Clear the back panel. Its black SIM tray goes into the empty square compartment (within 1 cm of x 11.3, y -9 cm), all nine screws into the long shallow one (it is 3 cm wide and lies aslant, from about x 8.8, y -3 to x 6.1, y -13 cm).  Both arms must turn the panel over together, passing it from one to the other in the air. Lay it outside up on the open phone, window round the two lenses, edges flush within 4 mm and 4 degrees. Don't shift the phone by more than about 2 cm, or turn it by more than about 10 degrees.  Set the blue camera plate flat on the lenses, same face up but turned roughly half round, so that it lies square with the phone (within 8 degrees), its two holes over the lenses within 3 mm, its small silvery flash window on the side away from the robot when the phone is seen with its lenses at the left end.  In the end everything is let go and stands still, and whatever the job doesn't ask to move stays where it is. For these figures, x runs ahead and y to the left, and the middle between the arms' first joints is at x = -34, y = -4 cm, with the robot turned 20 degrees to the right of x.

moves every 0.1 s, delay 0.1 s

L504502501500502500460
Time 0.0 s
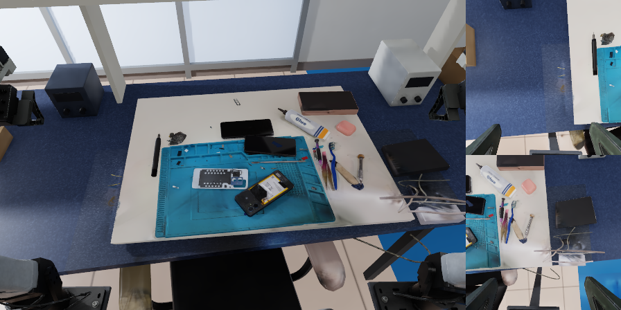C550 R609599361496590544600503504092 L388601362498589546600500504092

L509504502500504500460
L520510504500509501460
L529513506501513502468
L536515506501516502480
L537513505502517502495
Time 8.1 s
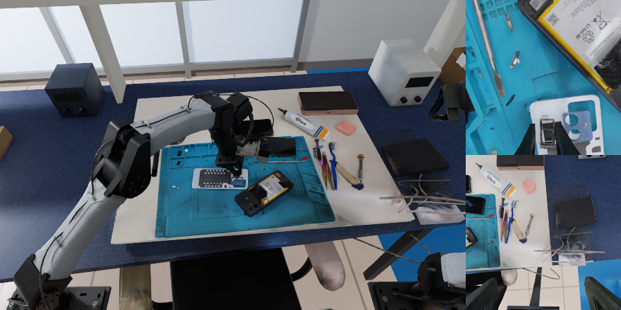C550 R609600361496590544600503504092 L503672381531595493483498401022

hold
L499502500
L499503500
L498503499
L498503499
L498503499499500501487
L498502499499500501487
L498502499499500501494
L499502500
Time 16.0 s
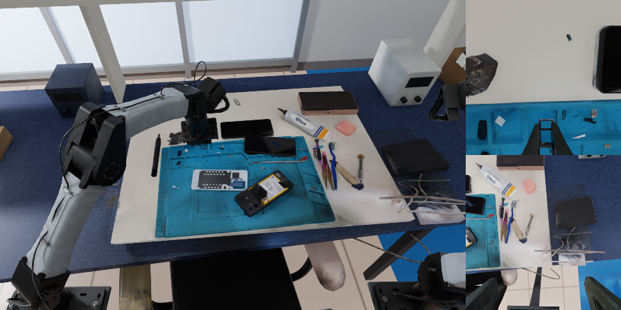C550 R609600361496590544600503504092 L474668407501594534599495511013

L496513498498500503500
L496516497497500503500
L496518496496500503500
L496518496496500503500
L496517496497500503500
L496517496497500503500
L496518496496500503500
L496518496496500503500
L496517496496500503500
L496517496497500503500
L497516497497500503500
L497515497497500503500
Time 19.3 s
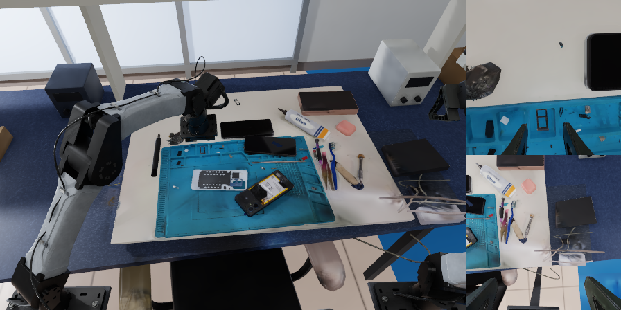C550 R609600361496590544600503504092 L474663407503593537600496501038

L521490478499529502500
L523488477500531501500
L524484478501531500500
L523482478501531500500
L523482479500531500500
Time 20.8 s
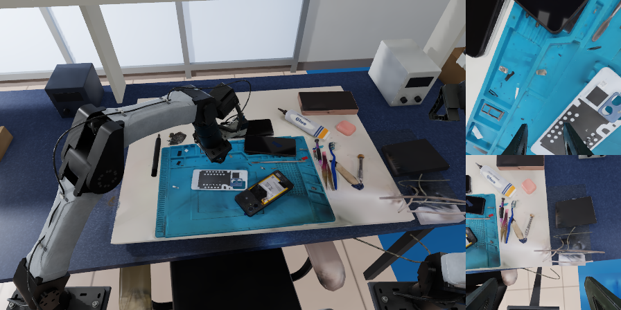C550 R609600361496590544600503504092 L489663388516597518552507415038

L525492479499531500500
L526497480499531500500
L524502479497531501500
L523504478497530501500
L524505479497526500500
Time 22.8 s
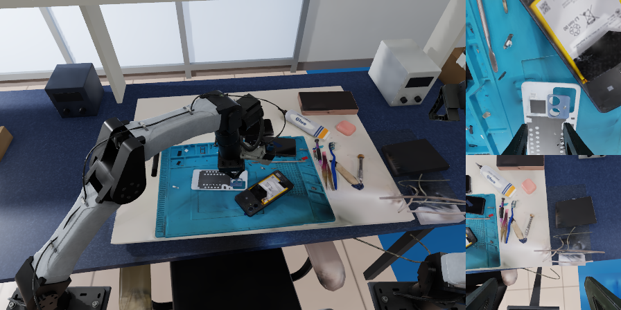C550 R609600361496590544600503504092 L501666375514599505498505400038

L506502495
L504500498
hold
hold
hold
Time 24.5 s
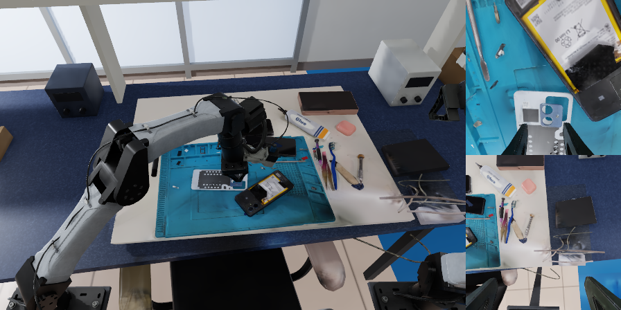C550 R609600361496590544600503504092 L503668373515599502500502400038

L496515494497500504500
L497512496498500503500
L497511496
L498508497
L497506496
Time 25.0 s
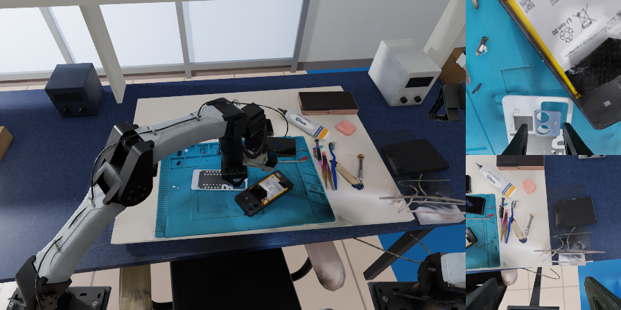C550 R609600361496590544600503504092 L502671372512599499500499400038

L497506496
L497506496
L497506496
L497506496
L497505498
L498502500
L499501501
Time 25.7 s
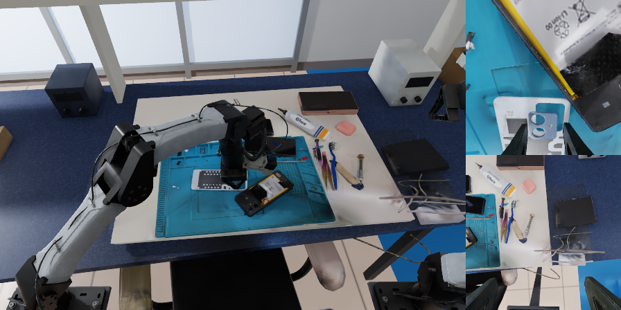C550 R609600361496590544600503504092 L501672371510599498500498400038

hold
L499502500
L499503500500500501500
L499503500
L499503500
L499503500500500501484
L499503500500500501484
L498503499499500501492
L499503498
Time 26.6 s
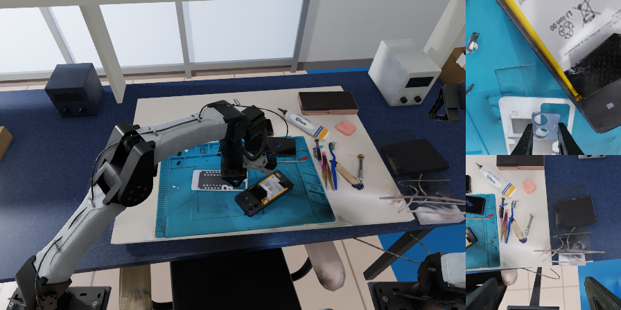C550 R609600361496590544600503504092 L501673371510599499500499400027

L499503498
L499503499
L501493500500500499506
L503484502502500497500
L504475503503500495500
L505467504504500494500
L503463501505497493500
L502458500505493492500
L497460495505487492500
L496462493506481491500
L492465489505477492500
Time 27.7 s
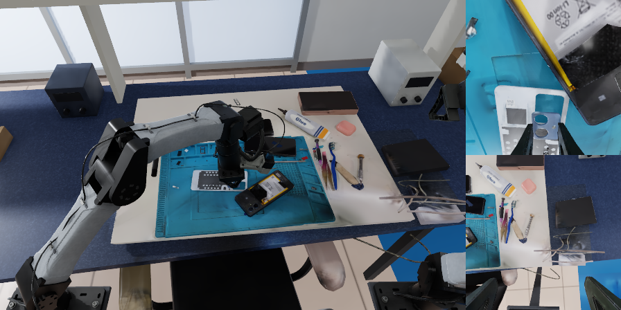C550 R609600361496590544600503504092 L498671369512599501510499400027

L490468489504475493500
L489470490504474494500
L489471492505473494500
L488473491505473494500
L488474491505473495500
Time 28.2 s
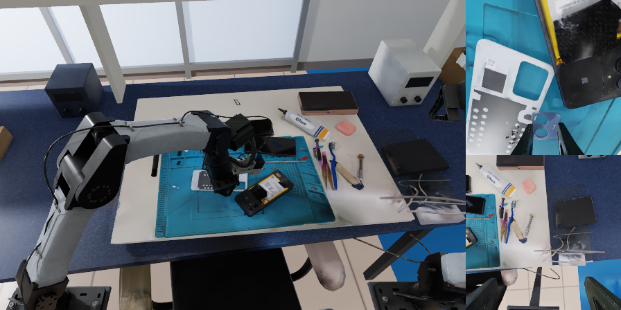C550 R609600361496590544600503504092 L493670361513599503539498408027

L489481493504479497500
L492486496504486498500
L494489499504491498500
L497485502505494497500
L500483505505497497500
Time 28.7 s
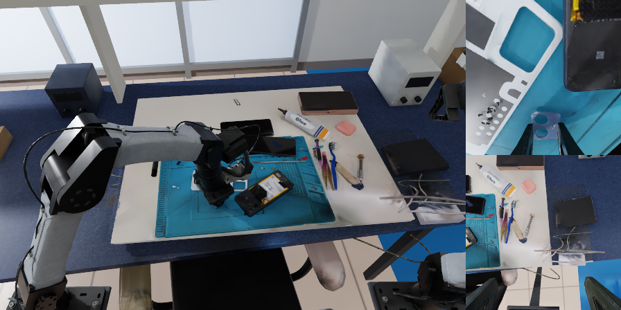C550 R609600361496590544600503504092 L488673356509600503555498416027

L500486505505498498500
L500488505504499498500
L499491504504499499500
L499491504504499499500
L499494504503499500500
L498497503
L498498503
L498498503
L498498503
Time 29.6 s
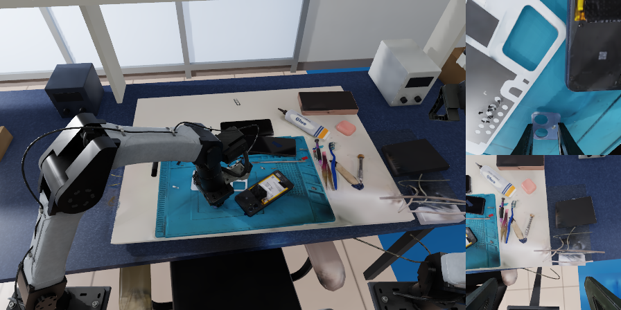C550 R609600361496590544600503504092 L488673356509600504556498417027

L498498503
L498498503
L497498503
L498498503
L498498503
L498498503
L498498503
L498498503
L498498503
L498498503
L497498503
L498498503502500501514
L498498503502500501509
L497498504
L497498505
L497498504
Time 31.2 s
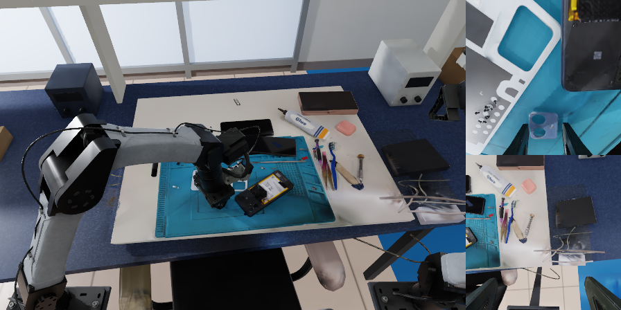C550 R609600361496590544600503504092 L488673356509600504556498417036

L498498503
L498498503
L500489504503500498500
L502480505505500496500
L503471506506500494500
L506462507507500492500
L507458511507503491540
L505459514506506491540
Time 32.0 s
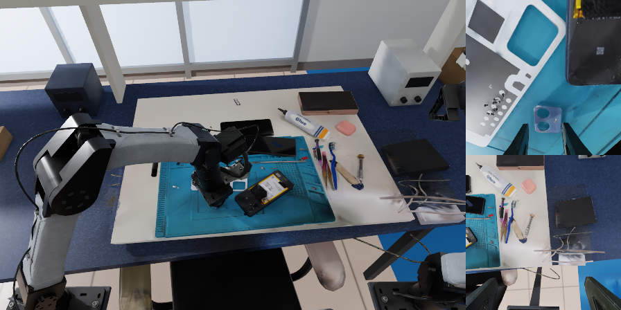C550 R609600361496590544600503504092 L487670357510599508556501417056

L500468518505512495528
L497474522504518497509
L499475525504523498505
L502477527504526498500
L501483526504527499500
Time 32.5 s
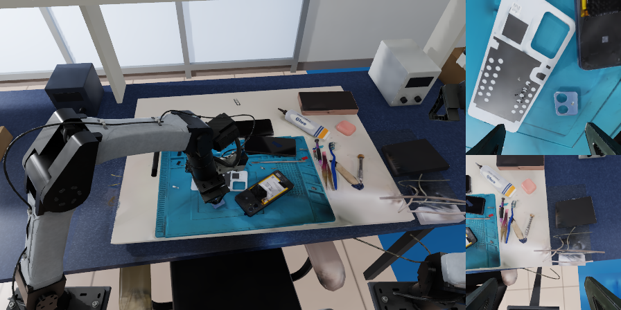C550 R609600361496590544600503504092 L483664363510599509540504409084

L499491524503528500500
L497493523502528501500
L498492524502527501500
L502490519502521499500
L504493517502516499500
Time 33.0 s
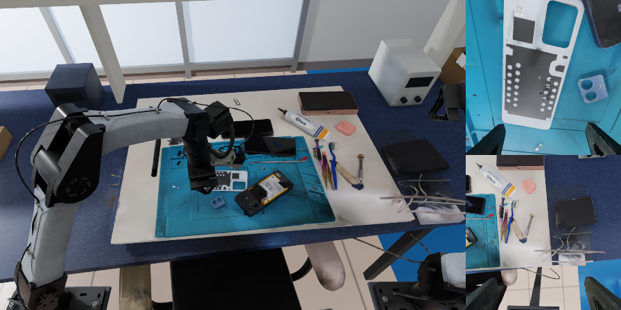C550 R609600361496590544600503504092 L479665370507600507512506401084

L503495514501512499500
L503497515500510499500
L502497514500508498500
L504495514501507497500
L504495512500505497500
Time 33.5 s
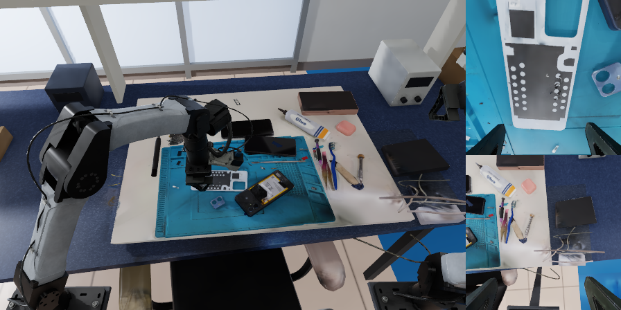C550 R609600361496590544600503504092 L477668373504600505501505400084

L505495511500503497500
L505497511499502497500
L506495509500502497500
L507493509500502496500
L508490508501502496500
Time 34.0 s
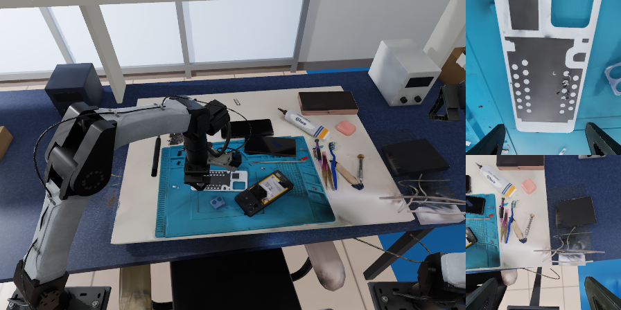C550 R609600361496590544600503504092 L476670374502600503499503400084

L508490507501501495500
L508490507501501495500
L507491506501501496500
L507491505500501496500
L506495502500501497500
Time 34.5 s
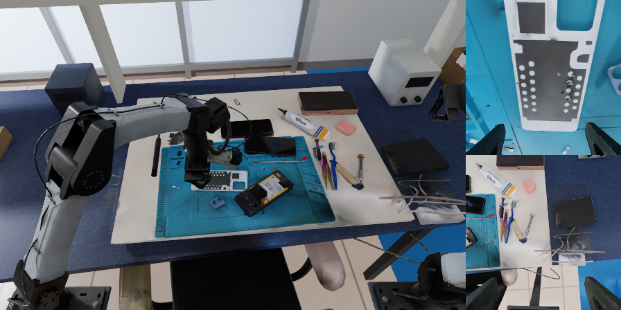C550 R609600361496590544600503504092 L477668376504600505498505400084

L504498500
L502500499
hold
hold
hold
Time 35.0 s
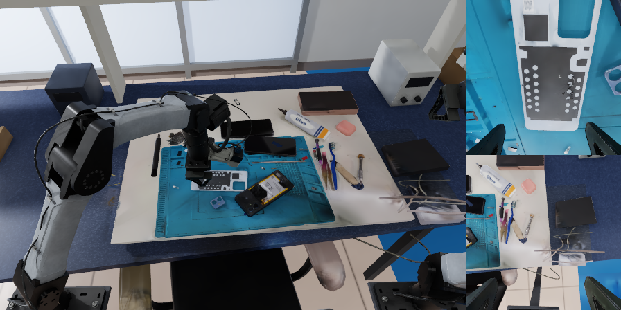C550 R609600361496590544600503504092 L478667376506600504498505400084

hold
L498503498498500499500
L497506496
L495510495496500500500
L494514493496500502500
L494516493496500503500
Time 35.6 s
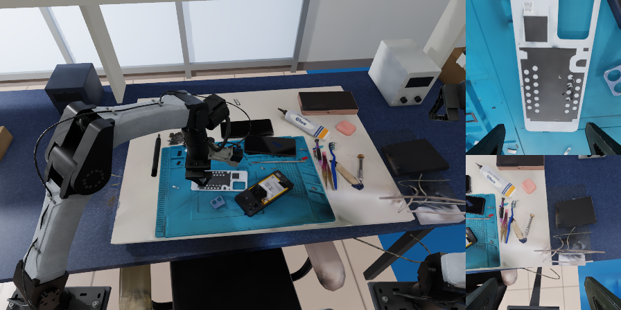C550 R609600361496590544600503504092 L478668376507600503498503400084

L494518492496500503500
L494514493496500503500
L494514493497500503500
L494514493497500503500
L494513493497500503500
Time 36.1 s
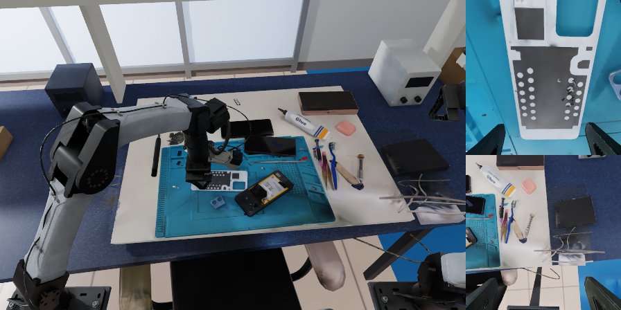C550 R609600361496590544600503504092 L478671375506600500498501400084

L494512493497500502500
L494510494497500502500
L495509494
L495509494
L495508494
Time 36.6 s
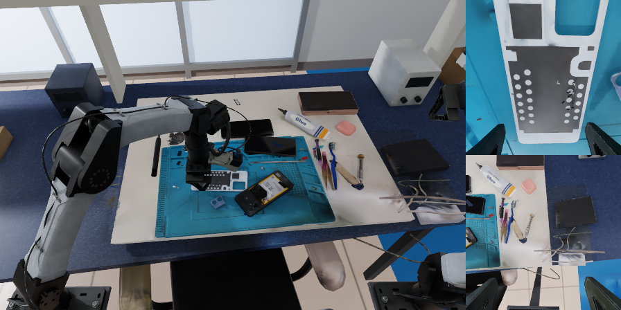C550 R609600361496590544600503504092 L477672375505600499498499400084

L495507495
L495506495
L496504497
L498503498
L498503498
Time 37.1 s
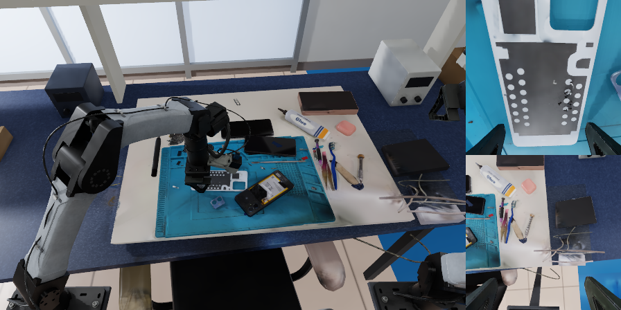C550 R609600361496590544600503504092 L477673374504600498498498400084

L498503498
L498503498
L498503498
L498503498
L498503498
L498503498
L498503498
L498503498
L497504497
L497506497
L497506497
L497506497
L497506497498500502478
L497506497498500502478
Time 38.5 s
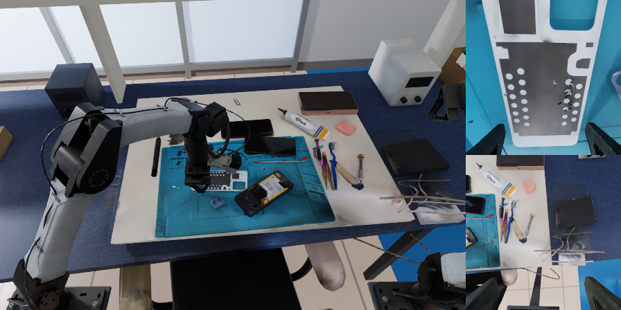C550 R609600361496590544600503504092 L477673374505600499498499400073

L498505496498500502489
L499505497498500501493
L499505497498500501493
L499505497498500501493
L500498498500500500490
L501492500501500499490
L502486501502500498490
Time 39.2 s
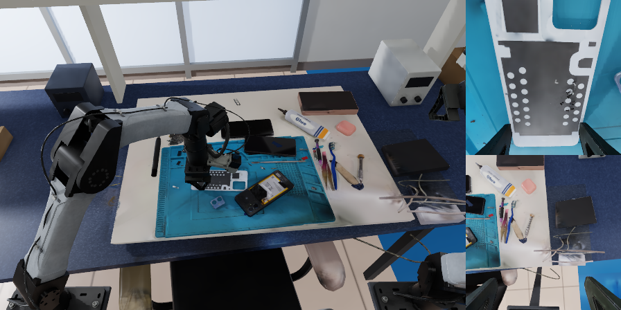C550 R609600361496590544600503504092 L477673375505600499498499400070

L503481502503500497490
L503478502504500497490
L504474503505500496490
L500473508503500497490
L496472512501500499490
L492471527503499499490
L494472546507498498490
L492474554510495497490
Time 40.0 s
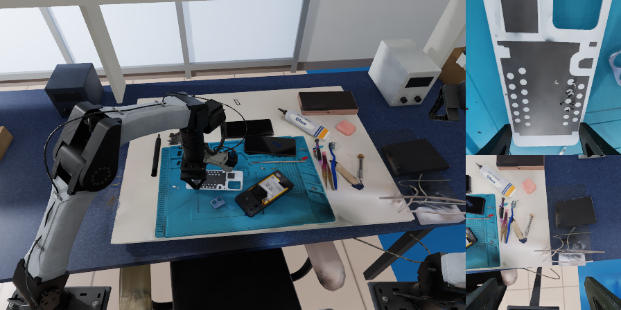C550 R609600361496590544600503504092 L472671377500600493500493400070

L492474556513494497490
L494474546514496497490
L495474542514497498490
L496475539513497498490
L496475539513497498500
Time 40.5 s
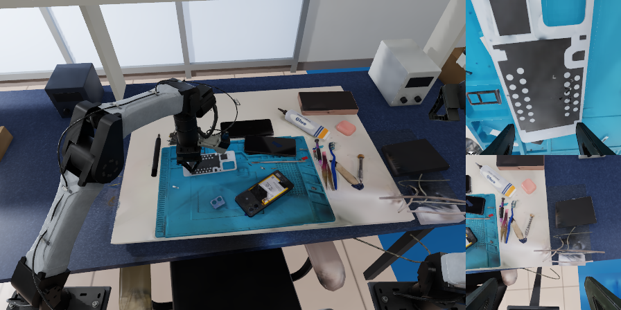C550 R609600361496590544600503504092 L468670391502600499507499400060

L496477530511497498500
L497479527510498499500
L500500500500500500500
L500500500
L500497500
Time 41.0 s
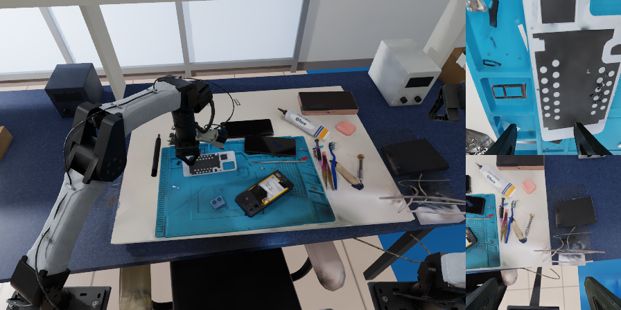C550 R609600361496590544600503504092 L466672393501600499509499400060

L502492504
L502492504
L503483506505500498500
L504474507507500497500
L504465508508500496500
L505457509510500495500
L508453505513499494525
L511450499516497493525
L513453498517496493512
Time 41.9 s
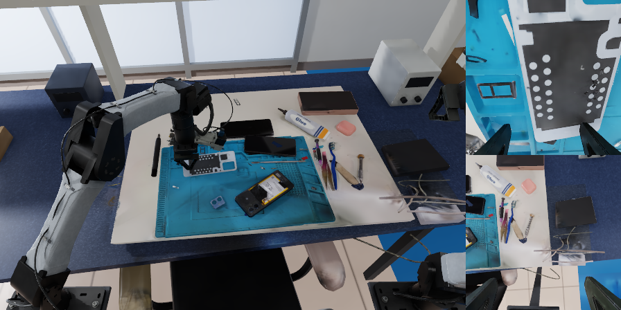C550 R609600361496590544600503504092 L465672392502600500510500400084

L513457497516495495500
L512465497514495496500
L509469499513494497500
L507468502513494497500
L507464507513495496500
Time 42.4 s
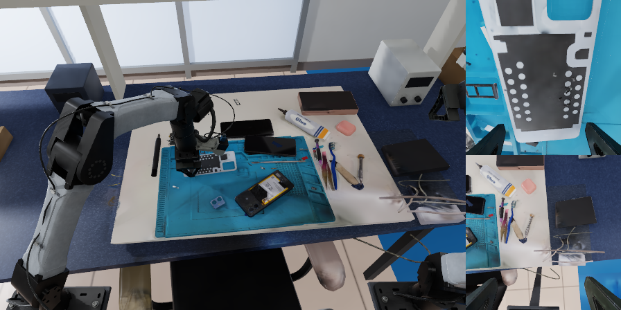C550 R609600361496590544600503504092 L467672387503600506513505401084

L507465508512496497500
L507467510511497497500
L507470509510498497500
L507470509509498497500
L507470509509499497500
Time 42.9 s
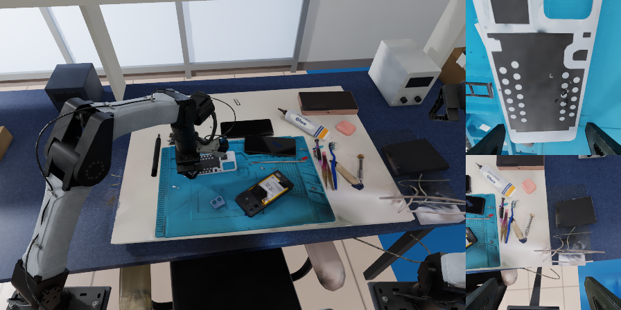C550 R609600361496590544600503504092 L468672386502600507515507401084

L507469509509499497500
L507469509509499497500
L507469509509499497500
L507469509509499497500
L507470509509499496500
L506473509508499496500
L504482507506499497500
L502493504
L501500502
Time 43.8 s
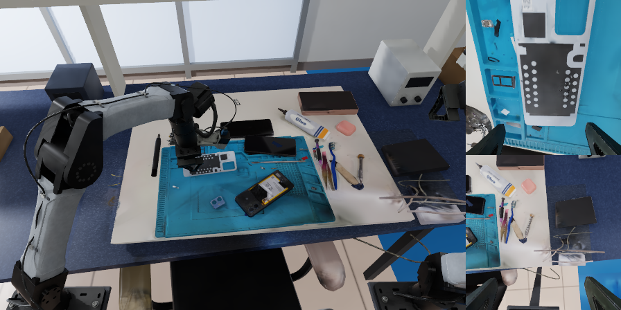C550 R609600361496590544600503504092 L469665388505599515516514402084

L501502501
L501502501
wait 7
L499508499497500500500
L498514497495500500500
L498517497495500500500
L498520497494500501500
L498523496494500501500
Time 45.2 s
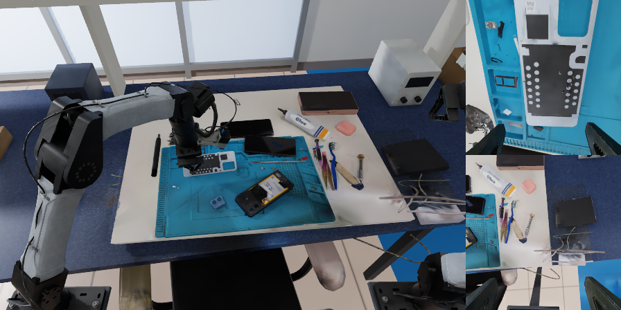C550 R609600361496590544600503504092 L469665388505599515516514402084

L498523495494500501500
L498520495494500501500
L497521494494500501500
L496523494494500502500
L496521494494500502500
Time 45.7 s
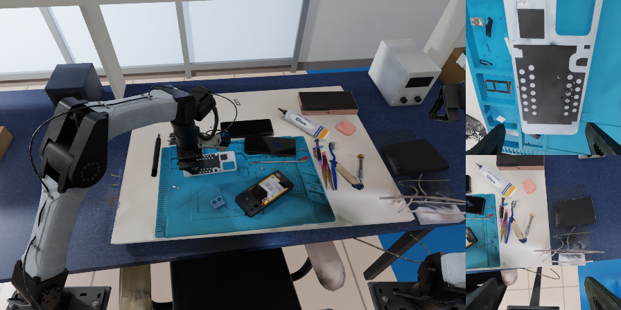C550 R609600361496590544600503504092 L469669388504599513516512402084

L496519494494500501500
L497517495495500501500
L497515495495500501500
L497515495495500501500
L497515495495500501500
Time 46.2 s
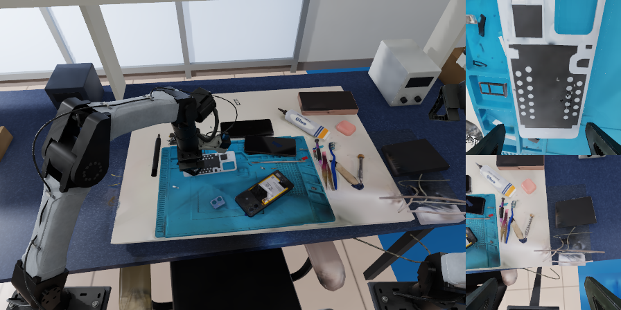C550 R609600361496590544600503504092 L469670388503599512516511402084

L498512495496500501500
L498506497
L498503498
L498503498
L499503498
L499503498
L499503499
L499503499
L499502499
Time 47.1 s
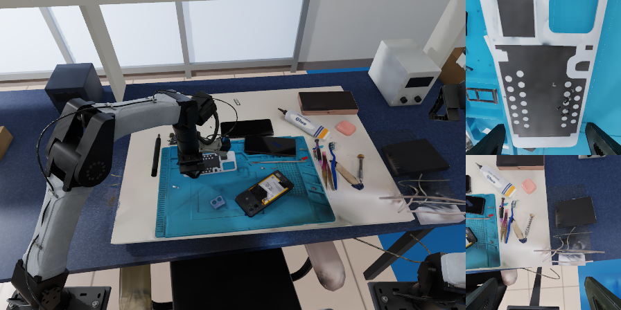C550 R609600361496590544600503504092 L469673387503600509516509402084

L499502499
L499502499
L499502499
L499502499
L499502499
L499502499
L499502499
L499503499
L499505499
L499505498
L498505497
L498505497498500501478
L498505497498500501478
L499505497498500500489
L500505496498500500493
L500505496498500500493
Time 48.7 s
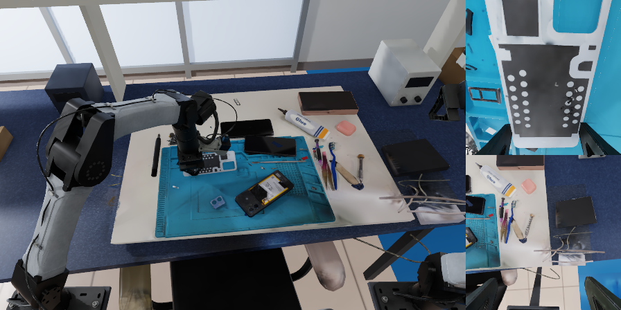C550 R609600361496590544600503504092 L469672388503599510516509402070

L499505496498500500493
L500498497499500500490
L501492499501500499490
L502486500502500498490
L503481501503500497490
L503477501504500496490
L504474502504500496490
L502473504503500497490
L500471506501500498490
L499470516501501499490
